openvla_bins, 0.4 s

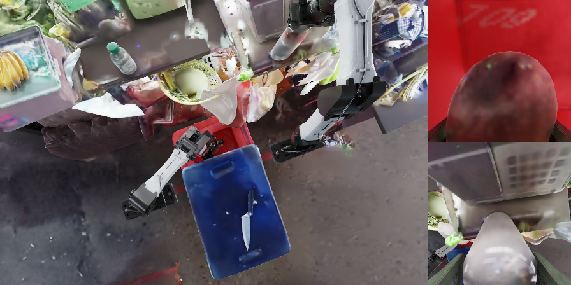R 267 -366 739, -12 -12 99, 98 -14 10, 77. L -38 35 1454, 19 3 98, 35 93 -9, 89. Camera 867, -4 -12 -99

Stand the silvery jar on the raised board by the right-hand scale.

127 128 126 129 125 129 101 128 128 128 128 128 128 193
